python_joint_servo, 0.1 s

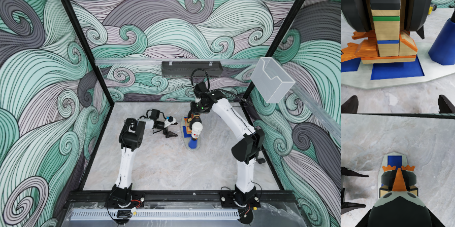R joints 28 117 124 -69 10 22, 443 -101 231, 49 6 -87, 7 -100 -3, 57. L joints -15 136 87 -7 65 53, 433 25 38, -1 -94 -34, -100 1 1, 98. Camera -138 68 869, 66 -1 -75, 0 -100 0
right.servo_j([0.495, 2.042, 2.165, -1.209, 0.179, 0.383])
right.gripper.move(0.057)
left.servo_j([-0.269, 2.369, 1.520, -0.124, 1.134, 0.917])
left.gripper.move(0.098)

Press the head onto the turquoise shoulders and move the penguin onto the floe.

right.servo_j([0.515, 2.075, 2.203, -1.247, 0.191, 0.409])
right.gripper.move(0.016)
